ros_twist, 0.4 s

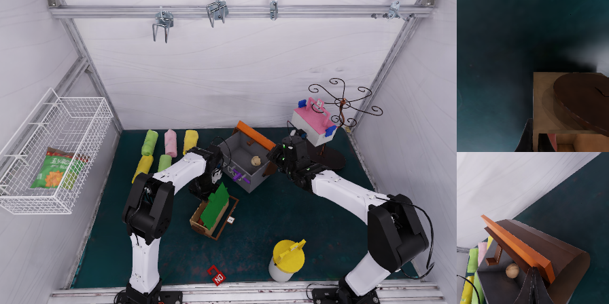R 461 -117 189, 85 21 -48, -16 -77 -62, 0. L 336 141 53, -2 1 -100, -48 -88 0, 3. Camera -133 63 875, 65 -1 -76, -2 -100 0

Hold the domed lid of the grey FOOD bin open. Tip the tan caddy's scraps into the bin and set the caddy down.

right_twist: {linear: {x: 0.001, y: -0.002, z: -0.004}, angular: {x: 0.00, y: 0.00, z: -0.01}}
right_gripper: {position: 0.000}
left_twist: {linear: {x: 0.001, y: 0.002, z: 0.001}, angular: {x: 0.00, y: 0.00, z: 0.00}}
left_gripper: {position: 0.000}
